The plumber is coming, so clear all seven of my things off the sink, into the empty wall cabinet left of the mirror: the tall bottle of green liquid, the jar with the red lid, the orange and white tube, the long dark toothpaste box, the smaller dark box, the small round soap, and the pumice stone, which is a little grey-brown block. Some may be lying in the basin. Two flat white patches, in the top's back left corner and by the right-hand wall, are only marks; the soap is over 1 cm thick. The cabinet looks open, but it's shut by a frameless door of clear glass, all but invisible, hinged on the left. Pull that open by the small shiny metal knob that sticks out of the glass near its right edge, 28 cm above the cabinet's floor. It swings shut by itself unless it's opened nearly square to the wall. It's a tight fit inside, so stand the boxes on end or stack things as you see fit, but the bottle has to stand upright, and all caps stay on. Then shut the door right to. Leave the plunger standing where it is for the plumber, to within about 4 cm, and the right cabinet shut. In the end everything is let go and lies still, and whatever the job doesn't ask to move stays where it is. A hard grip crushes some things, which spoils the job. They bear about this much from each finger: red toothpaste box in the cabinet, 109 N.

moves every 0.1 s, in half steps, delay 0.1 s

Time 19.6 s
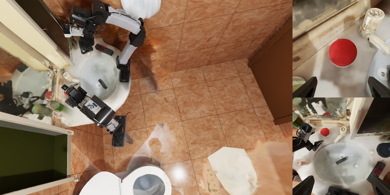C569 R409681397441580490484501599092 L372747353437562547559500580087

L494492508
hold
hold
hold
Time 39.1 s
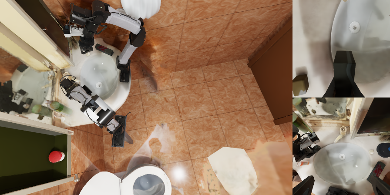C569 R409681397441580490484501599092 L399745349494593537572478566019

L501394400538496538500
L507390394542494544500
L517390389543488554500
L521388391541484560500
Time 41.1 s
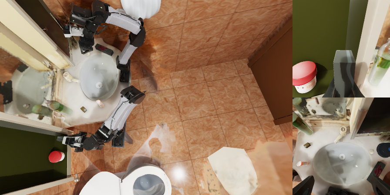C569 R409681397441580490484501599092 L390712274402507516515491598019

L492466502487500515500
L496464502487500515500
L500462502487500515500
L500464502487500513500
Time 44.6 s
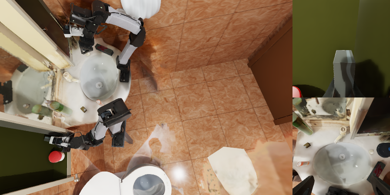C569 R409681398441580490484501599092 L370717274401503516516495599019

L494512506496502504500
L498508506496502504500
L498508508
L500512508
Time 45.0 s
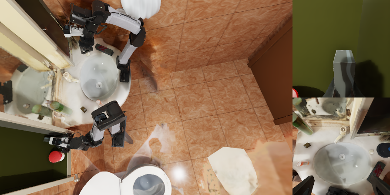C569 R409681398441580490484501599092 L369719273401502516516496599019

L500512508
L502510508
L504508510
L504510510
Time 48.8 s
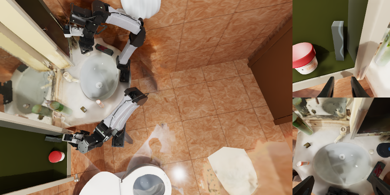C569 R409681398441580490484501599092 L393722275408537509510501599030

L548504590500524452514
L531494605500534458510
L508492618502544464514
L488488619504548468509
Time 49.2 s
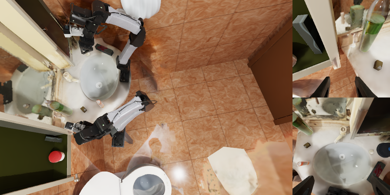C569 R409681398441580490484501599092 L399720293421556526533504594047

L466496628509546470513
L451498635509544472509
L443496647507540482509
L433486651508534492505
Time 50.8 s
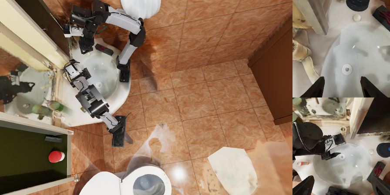C569 R409681398441580490484501599092 L388741394479573565592492538062

L474516627519504511500
L474516621519504511500
L476518615518504509500
L475520611518504509500
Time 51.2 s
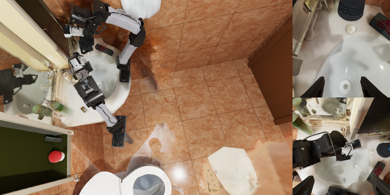C569 R409681398441580490484501599092 L387746409480570568594495533062

L475524609518504509500
L475526609519504511500
L477530603518504509500
L479532597516504509500
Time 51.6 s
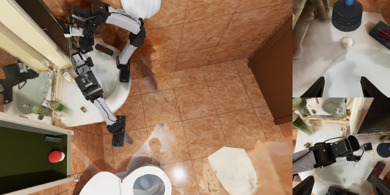C569 R409681398441580490484501599092 L385752423479566572595497530062

L484526577514504507500
L485518559512502505500
L488508539510500504500
L485502529510500504500
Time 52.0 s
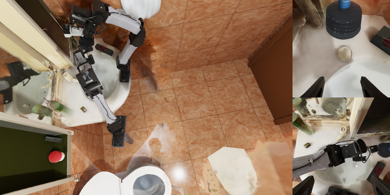C569 R409681398441580490484501599092 L385756432480564574596499528062

L487500523510500504500
L489504523508500502500
L489504521508500502500
L489506521508500502500
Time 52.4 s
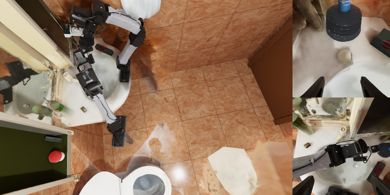C569 R409681398441580490484501599092 L384756433479563575596499528062

L493508514506500502500
L494504508
L496496506
L496492506
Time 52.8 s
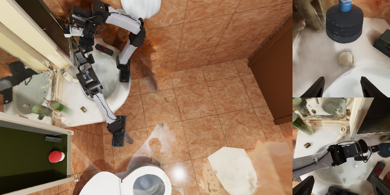C569 R409681398441580490484501599092 L383757435479561576596499527062

L498494502
hold
L500506496
L500506496
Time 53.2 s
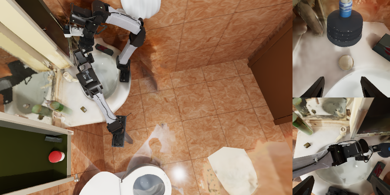C569 R409681398441580490484501599092 L383756436478560577596500527062

L500506496
L500506496
L500506496
L500506496
L498516506
L499524514496498496500
L497530530
L498530540
L502526540
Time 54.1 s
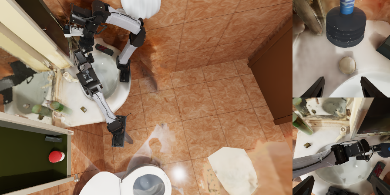C569 R409681398441580490484501599092 L381759439478560577596500528062

L508526536
L509522526496500496500
L509518520
L508512510496500498495
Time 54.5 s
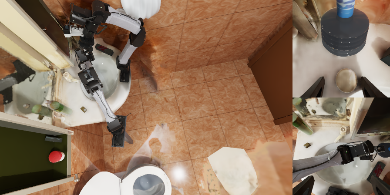C569 R409681398441580490484501599092 L381762446478559578596500527062

L508508504496500498495
L510510500494498496492
L510508500494500496492
L510508500494500496492
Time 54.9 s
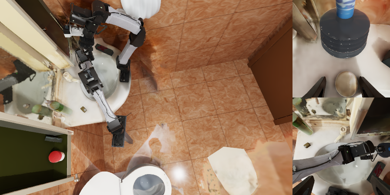C569 R409681398441580490484501599092 L381762446478558578596500527055

L510508500496500496492
L508508500496500498492
L506508500496498498492
L504508498496500498492
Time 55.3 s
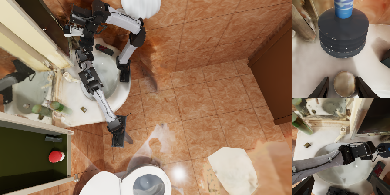C569 R409681398441580490484501599092 L381762446479559578596499527045

L502508498498500498492
L500508496498500498492
L500508496498500498492
L500508496498500500492
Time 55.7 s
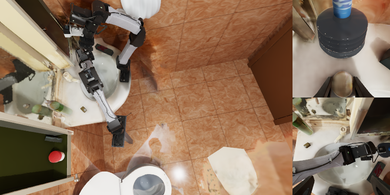C569 R409681398441580490484501599092 L382762447479560577596499527035

L500508496498500500492
L502508496498500498495
L502508496498500498495
L502494494498500498506
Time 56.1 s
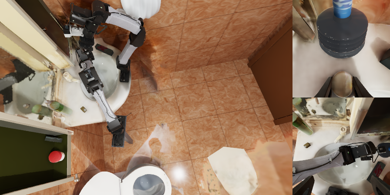C569 R409681398441580490484501599092 L382762447479560577596499527034

L504482492496500496500
L504468468492498492500
L505454444488496491500
L504432414483492489500
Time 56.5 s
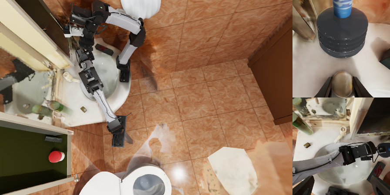C569 R409681398441580490484501599092 L382762446479561576596499527034

L503412394483492487500
L495392390490490490500
L485374393498488494500
L489370398502488496500
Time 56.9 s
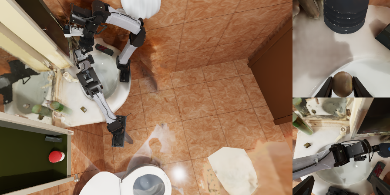C569 R409681398441580490484501599092 L385758431482573566595495531034

L495380402504490496500
L501392402504492494500
L503400398502492494500
L503404398504492494500
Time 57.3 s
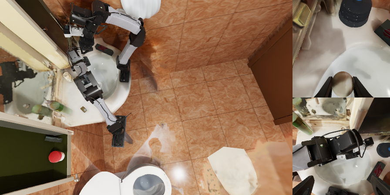C569 R409681398441580490484501599092 L383746416479575563592494538034

L505404402506492496500
L509410403506492496500
L511418405506492494500
L515420391504490492500
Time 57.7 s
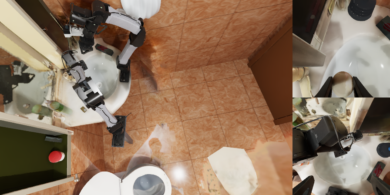C569 R409681398441580490484501599092 L383737401478577559590492543034

L518420375504488492500
L521414353504486492500
L522408341506482494500
L526408335508482496500
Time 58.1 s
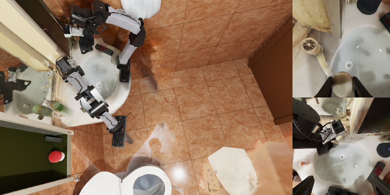C569 R409681398441580490484501599092 L383728382476579556585489551034

L532416332506480496500
L542428334506480498500
L548436335506480500500
L556444335504480502500
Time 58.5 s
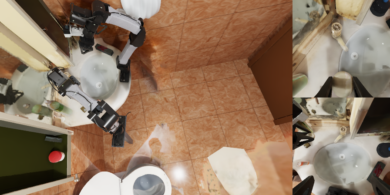C569 R409681398441580490484501599092 L384716355468578553575487565034

L558448339504478504500
L564452343504476508500
L569458346505474512500
L573462350503468516500
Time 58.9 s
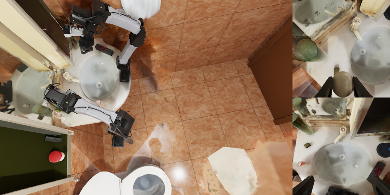C569 R409681398441580490484501599092 L389705324453576545558488580034

L573464356501464520500
L561468363497456522500
L550472369493452524500
L528480374489452525500
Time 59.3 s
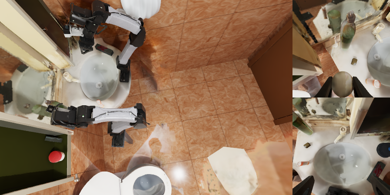C569 R409681398441580490484501599092 L395699300435571528533493594034

L508486375487454523500
L488496378489460519500
L470498375489466519500
L456506384491474514500
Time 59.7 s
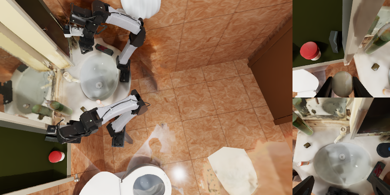C569 R409681398441580490484501599092 L398699277428569502500498600034

L453508394491480514500
L462502424491490514500
L473498443491494514500
L485484471489500517500
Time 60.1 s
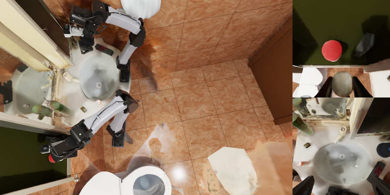C569 R409681398441580490484501599092 L392706260431572493484495599034

L487480487489504517500
L492478498489506515500
L492480500489506515500
L494480500491506514500
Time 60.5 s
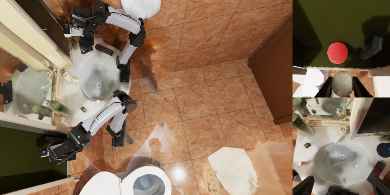C569 R409681398441580490484501599092 L391706258430571491482496598034

L494480500491506514500
L496480502491506512500
L498482504492504510500
L498488502494504506500
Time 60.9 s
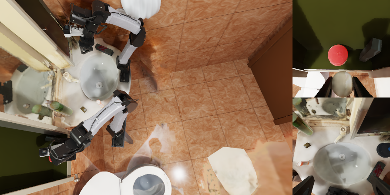C569 R409681398441580490484501599092 L391704258427567490485498599034

L500496500
hold
hold
hold
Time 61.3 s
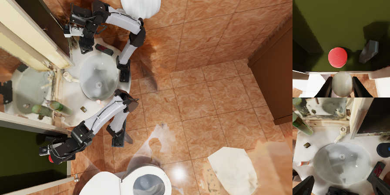C569 R409681398441580490484501599092 L391703258425566490486499599034

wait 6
L486500491500496500500
L471496479498494502500
L448498470496494504500
L430498465494494504500
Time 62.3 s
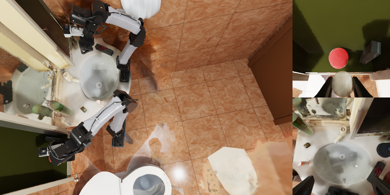C569 R409681398441580490484501599092 L388705256426567490486498599034

L424500468494496506500
L426502468494496506500
L441504471492494508500
L451510476492494506500
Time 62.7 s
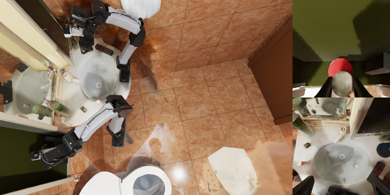C569 R409681398441580490484501599092 L379709253427567492487498599034

L467518482494494506500
L477528487496494502500
L486530491498494500500
L488526493
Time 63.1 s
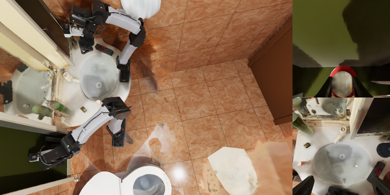C569 R409681398441580490484501599092 L375713252426567491487499599034

L492522494
L494520496500496500500
L494508496
L492500496
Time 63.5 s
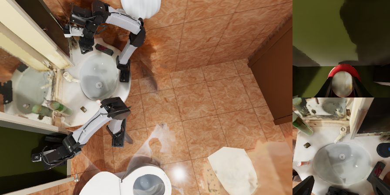C569 R409681398441580490484501599092 L375718251426567491487499599034

L494500496
L494500496
L494500496
L494500496
L494500496
L496500498
hold
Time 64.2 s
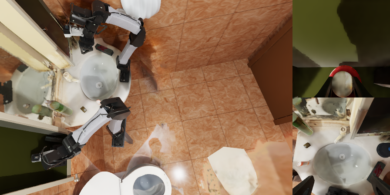C569 R409681398441580490484501599092 L375718251426567491486498599034

hold
hold
hold
L500500500498500500514
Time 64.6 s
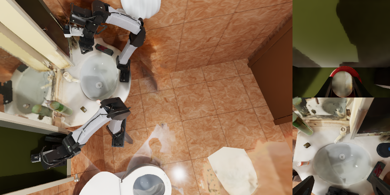C569 R409681398441580490484501599092 L374718251426567490485499599034

L500500500500500500511
L500500500500500500507
hold
hold
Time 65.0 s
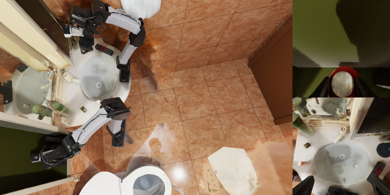C569 R409681398441580490484501599092 L374718251426567490485499599045

hold
L521502511502504498500
L539502522506506494500
L565494527502508494500
L588486532502512492500
L601488551493526488500
L602496575487542483500
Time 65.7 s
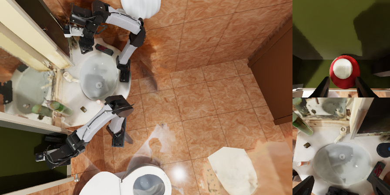C569 R409681398441580490484501599092 L382715252427567489485501599045

L603502599479556477500
L608502611473562475500
L596504613469568475500
L584506614467570476500
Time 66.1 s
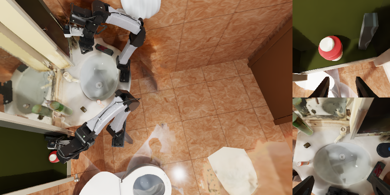C569 R409681398441580490484501599092 L396714262431572493507516598045

L561512609469574473508
L547514604467578474508
L535518592467578472510
L526516583465576472506
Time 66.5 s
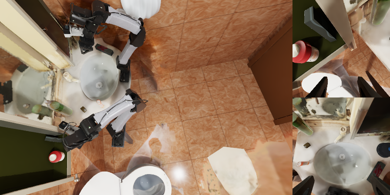C569 R409681398441580490484501599092 L402716278439579506544528585052

L520518575465576474509
L513520569465574474507
L509528564465574474508
L503530566463574474505
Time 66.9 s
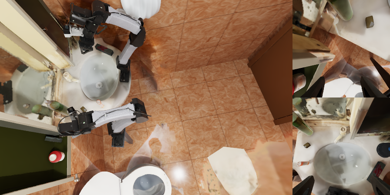C569 R409681398441580490484501599092 L403720292453587516578533553062

L497530564461574478500
L489530565459574482500
L479536563457574486500
L469536564455576490500
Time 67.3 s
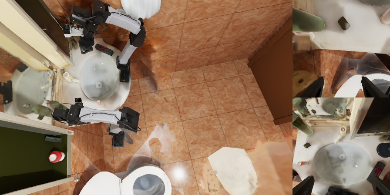C569 R409681398441580490484501599092 L401729305475596515597524510065

L459540564456576492500
L455544566456576494500
L459548564458570494500
L465548562460568494500
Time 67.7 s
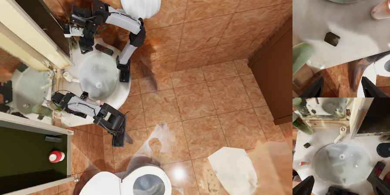C569 R409681398441580490484501599092 L397739318487599502593513467065

L470540550466556496500
L476534539470548495500
L485520525478534495500
L491512516482526495500
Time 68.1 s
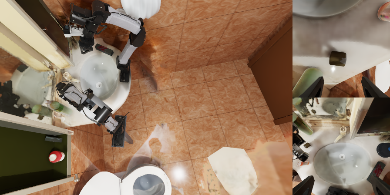C569 R409681398441580490484501599092 L393749327490599490581503441065

L496500504488516497500
L500492496490512496500
L502488492492508496500
L504488492494508496500
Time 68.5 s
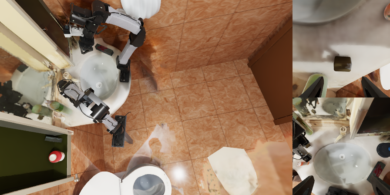C569 R409681398441580490484501599092 L391751330489599487577500436065

L504490492494506496500
L506490492494506496500
L506490492494504494500
L510494490494504494500
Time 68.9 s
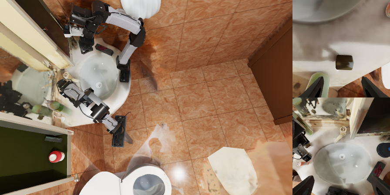C569 R409681398441580490484501599092 L390750330487598488575501434065

L513498489494502492500
L513502489494500494500
L510502492496500496500
L506502496
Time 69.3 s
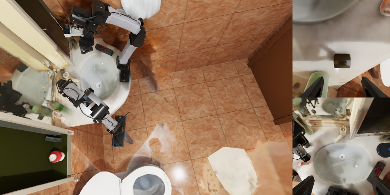C569 R409681398441580490484501599092 L391749329489598485575498433065

hold
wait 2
L490516504502500504500
L478530507506502506500
L476550501504502506500
